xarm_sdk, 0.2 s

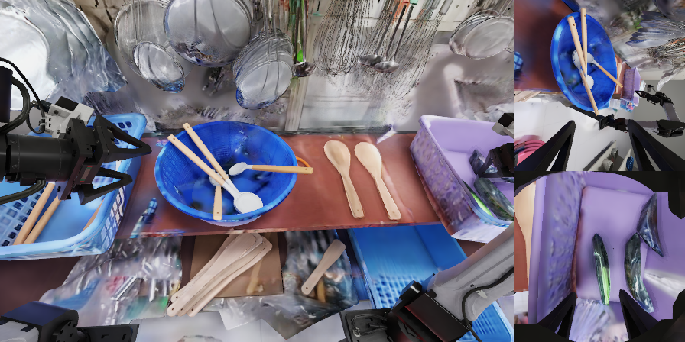R 281 -621 153, 35 -7 -93, -6 -100 5, 63. L 212 171 275, 48 -65 -58, 10 -62 78, 73. Camera -69 -5 558, 67 -6 -74, -6 -100 3
right.set_servo_cartesian([281.4, -621.1, 152.7, 176.9, -20.6, -2.5])
right.set_gripper_position(582)
left.set_servo_cartesian([211.8, 171.1, 275.2, 126.9, -13.6, 26.5])
left.set_gripper_position(678)

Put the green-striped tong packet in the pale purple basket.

right.set_servo_cartesian([269.0, -599.7, 170.9, 175.5, -20.6, -5.0])
right.set_gripper_position(593)
left.set_servo_cartesian([211.8, 171.1, 275.1, 126.9, -13.6, 26.6])
left.set_gripper_position(682)
